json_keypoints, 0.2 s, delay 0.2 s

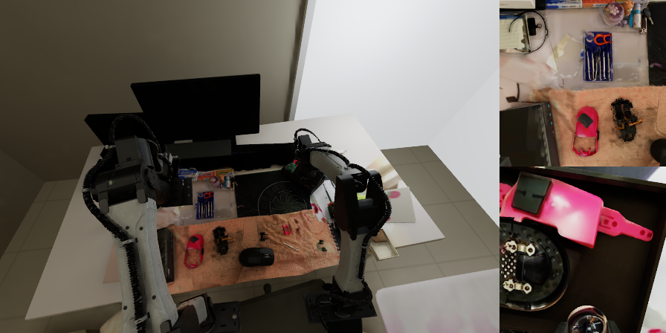R 426 -207 53, 15 -18 -97, -69 -73 3, 23. L 270 258 299, 46 1 -89, 0 -100 -1, 94. Camera -49 63 804, 62 -4 -79, -9 -100 -2
{"right": {"points": [408.0, -185.5, 169.8, 441.1, -191.2, 52.6, 411.6, -222.4, 53.7]}, "left": {"points": [215.5, 256.9, 405.8, 270.5, 200.6, 298.9, 270.4, 314.6, 299.5]}}

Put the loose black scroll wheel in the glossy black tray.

{"right": {"points": [410.7, -185.1, 163.1, 442.0, -193.3, 46.3, 417.7, -218.3, 46.7]}, "left": {"points": [215.4, 256.9, 406.0, 270.5, 200.5, 299.0, 270.3, 314.5, 299.6]}}
